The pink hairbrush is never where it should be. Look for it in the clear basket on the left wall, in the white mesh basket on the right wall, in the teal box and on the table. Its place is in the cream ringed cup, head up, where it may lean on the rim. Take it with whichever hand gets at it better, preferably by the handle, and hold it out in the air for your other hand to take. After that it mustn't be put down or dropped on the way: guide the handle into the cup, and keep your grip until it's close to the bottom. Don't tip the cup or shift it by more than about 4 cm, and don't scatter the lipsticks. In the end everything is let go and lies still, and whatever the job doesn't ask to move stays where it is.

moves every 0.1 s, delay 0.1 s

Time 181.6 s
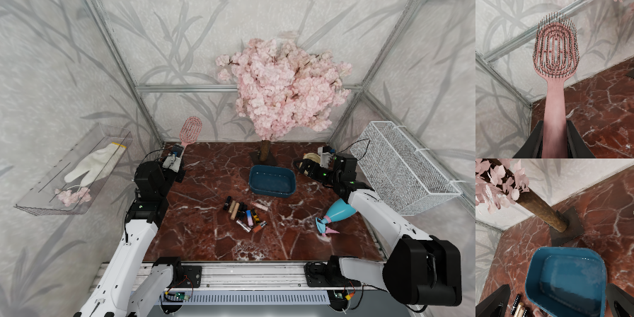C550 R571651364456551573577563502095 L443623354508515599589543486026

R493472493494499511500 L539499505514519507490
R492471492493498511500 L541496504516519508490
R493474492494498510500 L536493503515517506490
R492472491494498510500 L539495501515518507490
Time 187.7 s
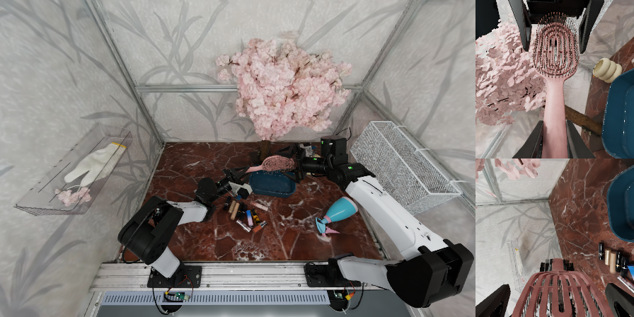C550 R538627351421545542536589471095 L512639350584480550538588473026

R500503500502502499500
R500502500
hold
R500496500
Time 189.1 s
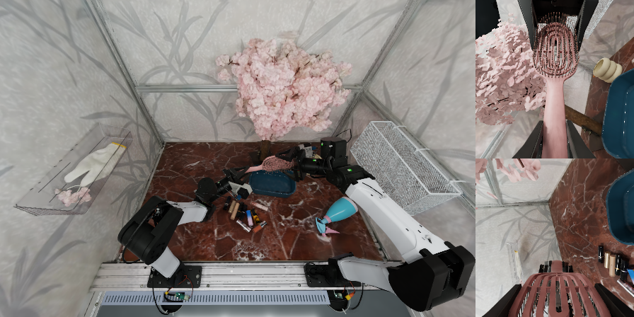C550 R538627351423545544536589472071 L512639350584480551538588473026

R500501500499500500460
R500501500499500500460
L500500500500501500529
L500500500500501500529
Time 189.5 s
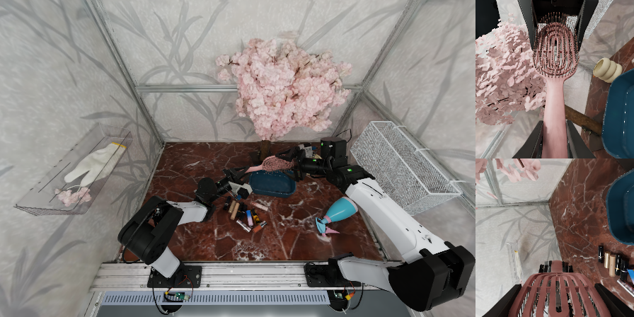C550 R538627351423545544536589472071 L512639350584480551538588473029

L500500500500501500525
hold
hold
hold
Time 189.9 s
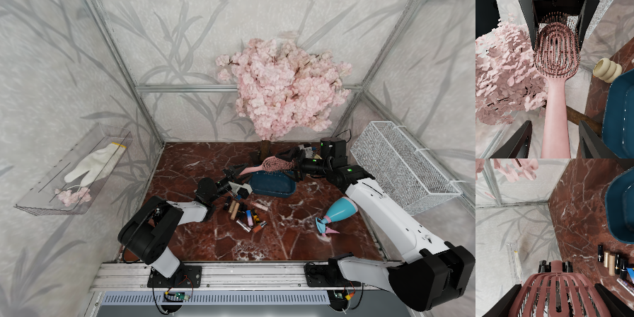C550 R538627350423546544536589471071 L512639350584480550538588472054

L496501496
L490502493
R504500503502500499490 L480505487
R508501505503501497490 L470507482
R518502510506503492490 L471503481
R528504514509504488490 L476497482503500498500
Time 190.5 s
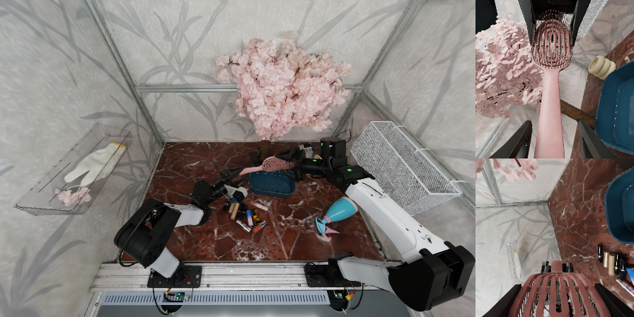C550 R539628351424547544537588472071 L505642347584482551537588470054

R539504519512506483490 L487495486503501498500
R544502520514506480490 L492496491
R533500515512503483490 L495496494
R534500514511502481490 L495498495
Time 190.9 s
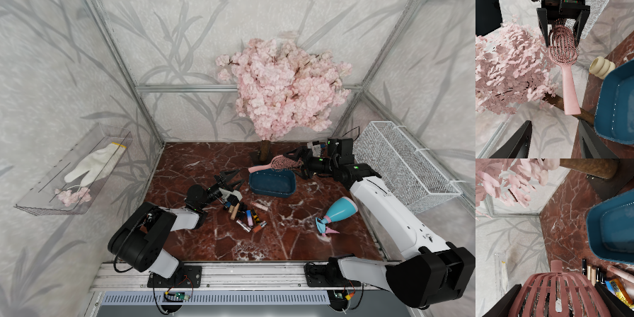C550 R551630356434553554548584477071 L503641345584479550538588472054

R537501514511502480490 L495499496
R532500512509502483490 L495499497
R537500512509502481490 L496499497
R539500512509502479490 L498499498
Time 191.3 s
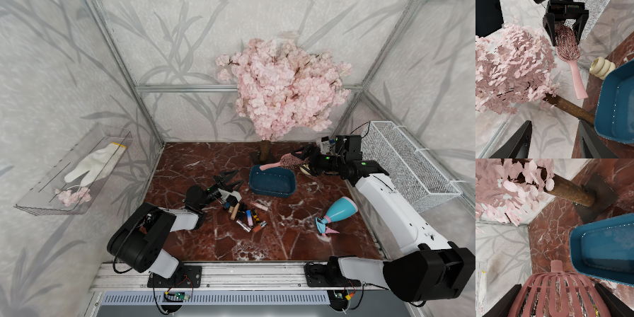C550 R559632360444558559559578480071 L502641344584479550539588472054

R532498511508501482490
R537498512508501481490
R539498513509501479490
R533497511508500482490
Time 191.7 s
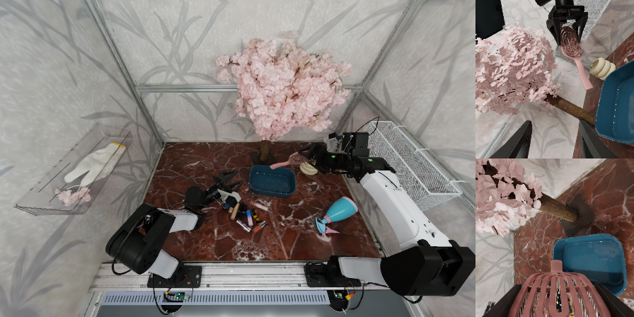C550 R571632364456562564572567484071 L502641343584479549539588473054

R537496513508501480490
R538494514508500478490
R532493513507500482490
R537493513508500480490
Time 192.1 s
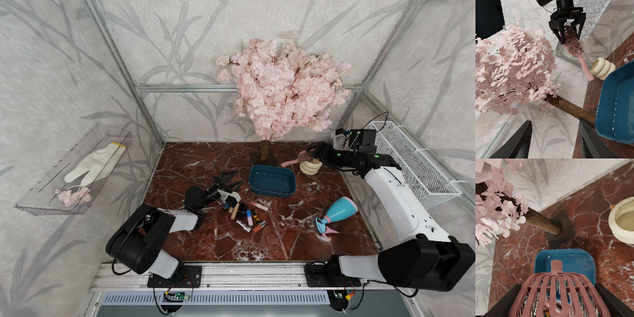C550 R582632368468565569583555487071 L502641343584479550539588472054

R539493513508500479490
R534493512507500482490
R536492513507500481490
R534491513506499481490
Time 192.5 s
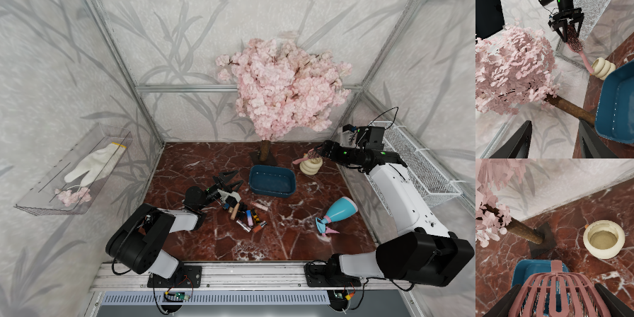C550 R591632371479566572590542489071 L502641343584479550539588472054

R535489513507499481490
R532489511506500482490
R527491509505499484490
R523490509505499487490
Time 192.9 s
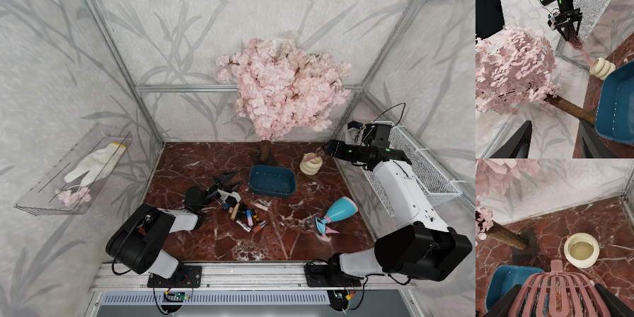C550 R600632373487566574595530490071 L502641343584479550539588472054

R520490508505500489490
R518491507504500490490
R515490507504500491490
R515489507505500492490
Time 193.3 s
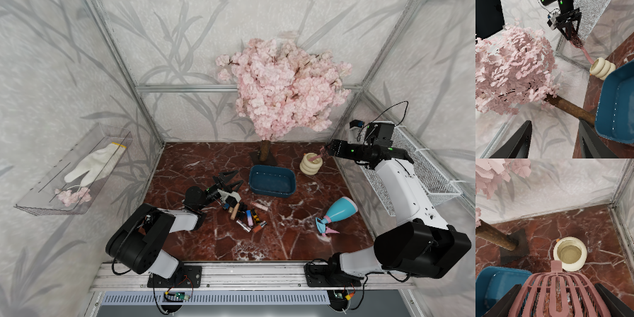C550 R604632374492566575597521491071 L502641343584479550539588472054

R515490507505501492490
R516490507505501492490
R513490507504500494490
R511490506504500495490
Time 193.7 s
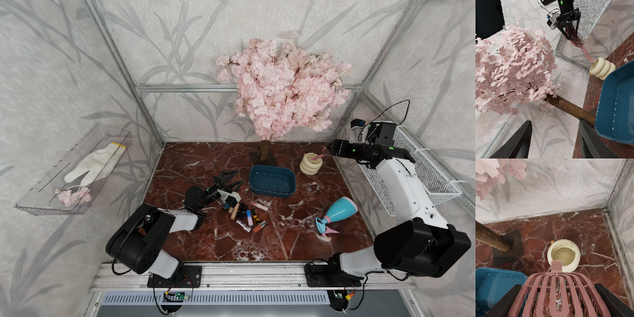C550 R607631375496565576598516492071 L502641343584479550539588472054

R508490506504500496490
R506490504504500497490
R506490504504501497490
R506490504504501497490
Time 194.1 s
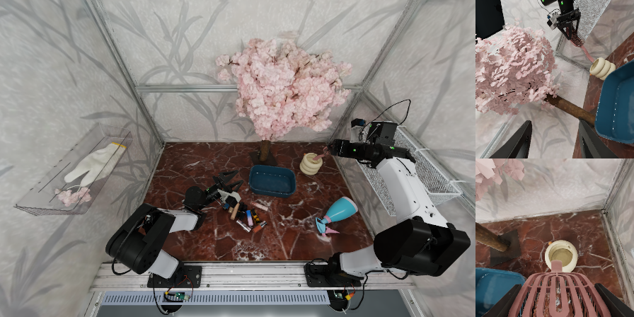C550 R608631375496565576599515492071 L502641343584479550539588472054

R506490504504501498490
R504492503503500498490
R502495502
hold
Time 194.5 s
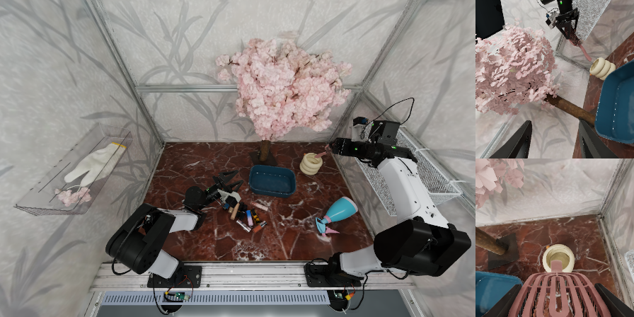C550 R609629377498563578599513492071 L502641343584479550539588472054

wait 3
R499508502
R499514505
R498528510
R498544513
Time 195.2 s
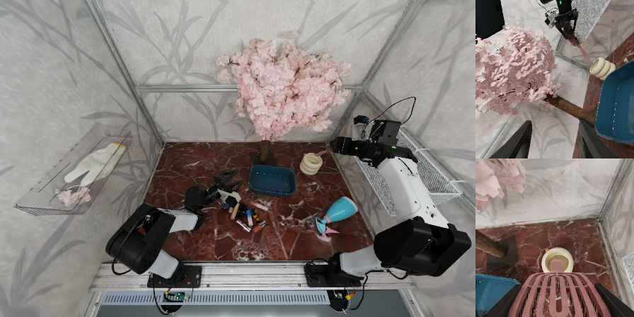C550 R610629378499560580599512493071 L502641343584479550539588472054

R498542511497501501490
R496542513
R495537515
R495536515
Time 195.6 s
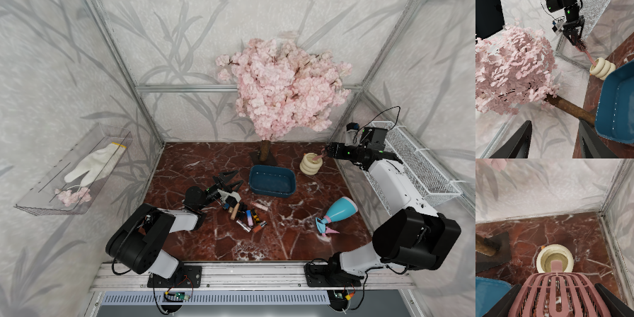C550 R610640381499563578599512492071 L502641343584479550539588472054

R495538513
R496533511
R496527509
R496522507
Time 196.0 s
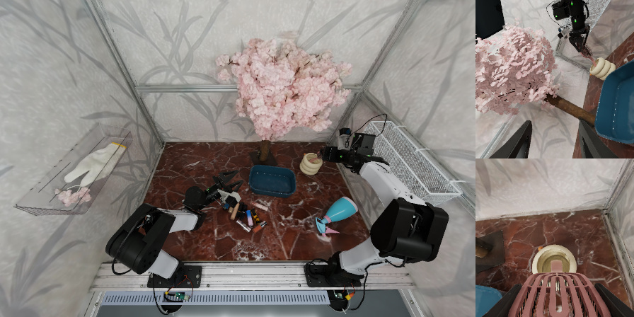C550 R609650385499563578599511492071 L502641343584479550539588472054

R495521505
R495519502
R495519501498500503490
R495519501498500503490
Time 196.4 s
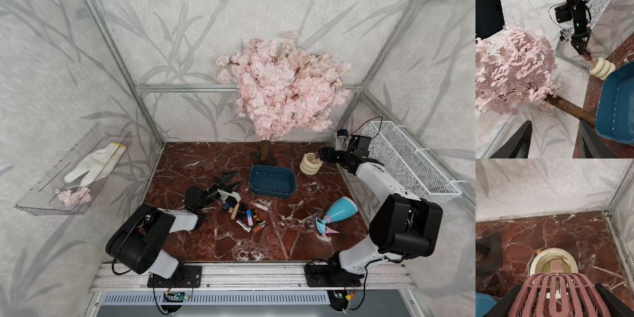C550 R609653388499561579599511493071 L502641343584479550539588472054

R495521500497500503490
R495522500497501503490
R495521499497501503490
R495518498497501502490
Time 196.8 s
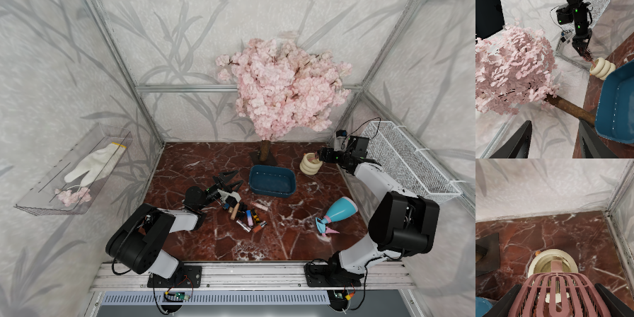C550 R609655389499561579599511492071 L502641343584479550539588472054

R495516497497500502490
R494516497497500502490
R494516497497500502490
R494516497497500502490
R495516497496500502490
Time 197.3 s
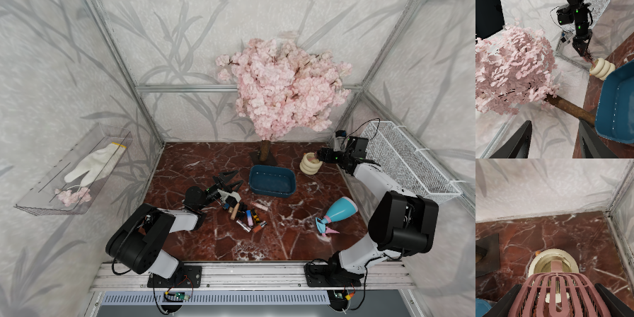C550 R609655389499560580599511492071 L502641343584479550539588472054

R496515496496500502490
R497515495495500502490
R497514495495500502490
R497514494495500502490
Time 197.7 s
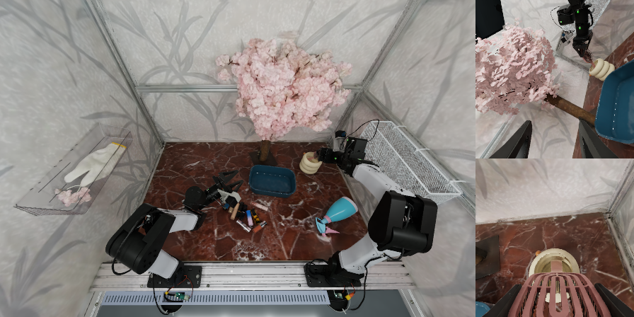C550 R609655390499559581599512492071 L502641343584479550539588473054

R497514494495500502490
R497514494495500502490
R497513494495500501490
R498513494495499501490
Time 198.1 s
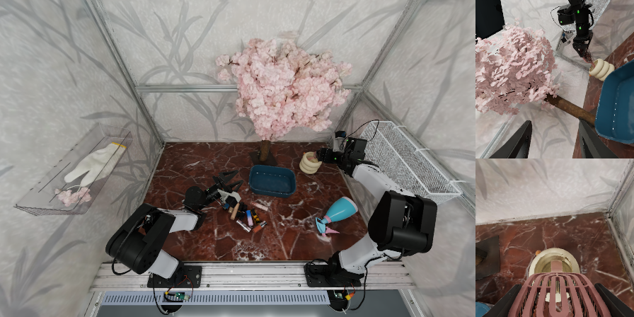C550 R609655390499559581599512492071 L502641343584479550539588473054

R498512494495499501490
R498512494495499501490
R498512494495499501490
R498512495495499501490
R499502498
R500497499
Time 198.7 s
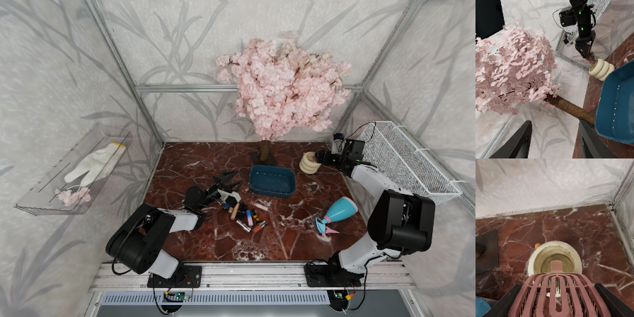C550 R608659388499562578599513491071 L502641343584479550539588472054

R500497499
R500498499
R500498499
R500498499
R500498499
R500497499
R500498499
R500498499
R500497499499500500526
R500497499499500500526
R500497500500500500523
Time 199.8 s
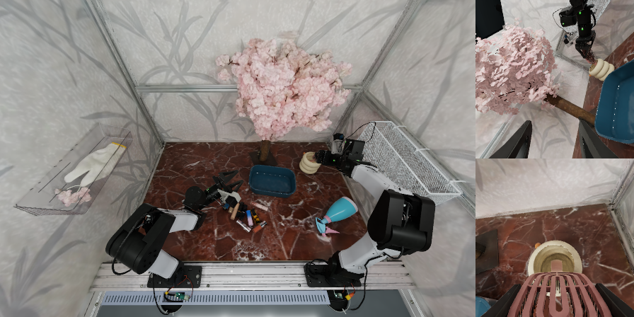C550 R608661387498564577599513491083 L502641343584479550539588472054

R502487505505500499500
R503480508508500498500
R503480508508500498500
R503477504507500499500
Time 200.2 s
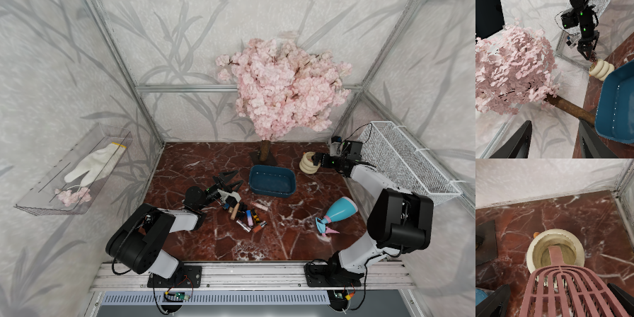C550 R607663386498567574599514491095 L502641343584479550539588472054

R503475499506500499500
R504466486505500499500
R504457475505500499500
R504453466504500499500
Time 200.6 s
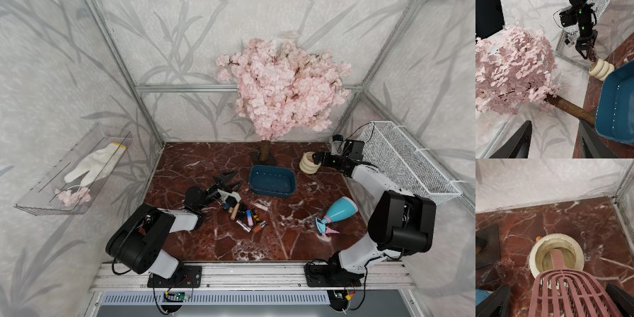C550 R607657385498564577599514492095 L502641343584479550539588472054

R505458461
R503475465
R502490472495499501500
R500501482494499501500
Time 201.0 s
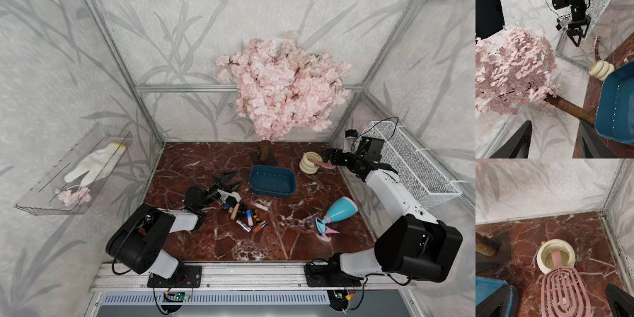C550 R609643377499559581599513492095 L502641343584479550539588472054

R500505488495499501500
R501501493
R501498495
R502497496
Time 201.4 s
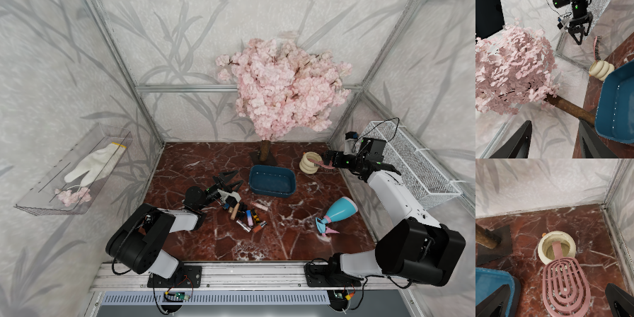C550 R608645374497563578599514492095 L502641343584479550539588472054

R502496496
R502496497
R501495498
R500495499
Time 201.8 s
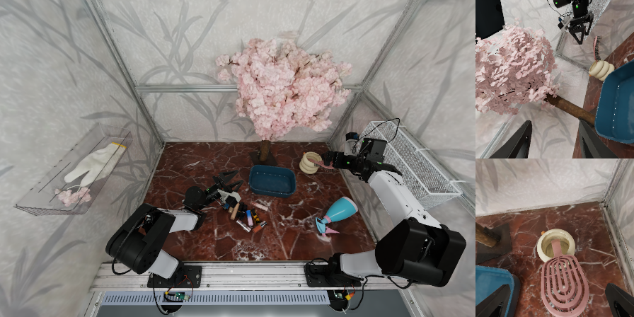C550 R609645373497564577599514492095 L502641343584479550539588472054

R500496500
R500497500
hold
hold
